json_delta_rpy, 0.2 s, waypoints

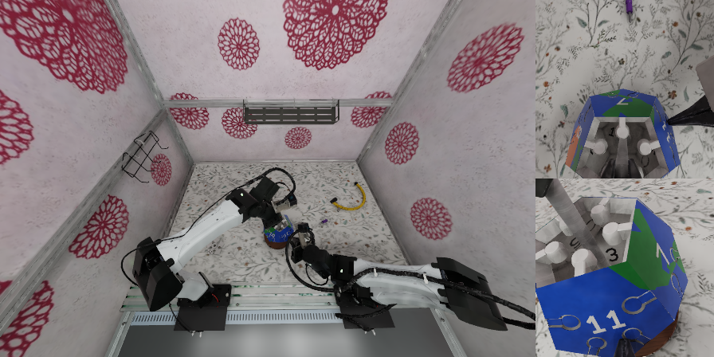R 184 -36 111, 71 52 -48, 45 -85 -27, 0. L 238 13 196, 17 -51 -84, -95 -32 0, 10. Camera -56 59 799, 64 0 -77, 0 -100 0

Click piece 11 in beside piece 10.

{"right": {"position": {"x": -0.7, "y": 7.1, "z": 7.7}, "rotation": {"roll": 1.4, "pitch": -0.7, "yaw": 1.5}}, "left": {"position": {"x": -9.6, "y": 10.5, "z": -19.3}, "rotation": {"roll": 3.7, "pitch": 3.4, "yaw": 0.1}, "grip": 0.00}}
